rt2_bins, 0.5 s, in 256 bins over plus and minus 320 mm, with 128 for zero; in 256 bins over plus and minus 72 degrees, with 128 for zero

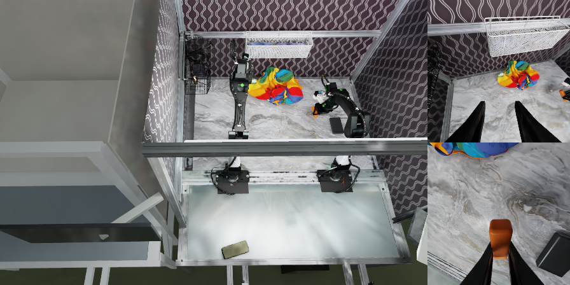R 380 -231 104, 11 26 -96, 27 -94 -23, 23. L 442 242 413, 79 -25 -56, -25 -97 7, 47. Camera -588 419 1592, 46 0 -89, -1 -100 0

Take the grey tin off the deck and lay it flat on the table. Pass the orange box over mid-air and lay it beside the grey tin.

0 118 111 109 109 147 112 208 116 169 135 135 129 187 124
